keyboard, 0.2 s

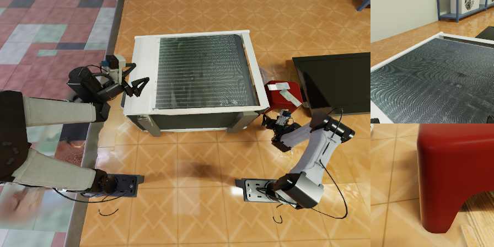R 557 795 336, 6 38 92, 99 9 -10, 92. L -186 402 362, 74 9 67, 67 7 -74, 84. Camera 890, -2 94 34, 100 2 0

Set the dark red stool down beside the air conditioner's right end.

esc
